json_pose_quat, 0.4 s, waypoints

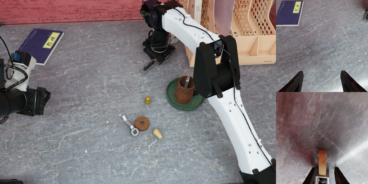R 500 -97 16, 14 2 -99, -70 -70 -11, 31. L 264 261 164, 67 -18 -72, -25 -97 0, 65. Camera -117 4 714, 56 -3 -83, -5 -100 0
{"right": {"position": [0.500, -0.097, 0.016], "rotation": [0.036, -0.920, 0.385, -0.062], "gripper": 0.031}, "left": {"position": [0.264, 0.261, 0.164], "rotation": [0.049, 0.921, -0.117, 0.368], "gripper": 0.065}}

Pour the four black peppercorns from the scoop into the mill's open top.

{"right": {"position": [0.508, -0.097, 0.014], "rotation": [0.045, -0.917, 0.389, -0.072], "gripper": 0.030}, "left": {"gripper": 0.063}}
